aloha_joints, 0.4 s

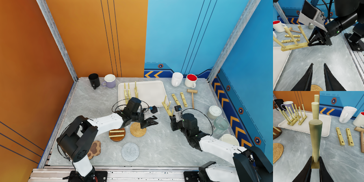R joints 23 71 21 20 3 2, 321 -174 95, 82 29 -50, 34 -94 0, 18. L joints -39 98 56 6 40 24, 271 -61 138, 6 -89 -45, -100 -8 1, 28. Camera -129 51 874, 65 0 -76, 0 -100 0
[-0.688, 1.712, 0.972, 0.108, 0.702, 0.425, 0.30, 0.408, 1.241, 0.361, 0.351, 0.055, 0.030, 0.19]

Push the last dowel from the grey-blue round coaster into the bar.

[-0.600, 1.608, 1.024, -0.378, 0.617, 0.672, 0.30, 0.446, 1.385, 0.425, 0.408, 0.114, 0.061, 0.00]
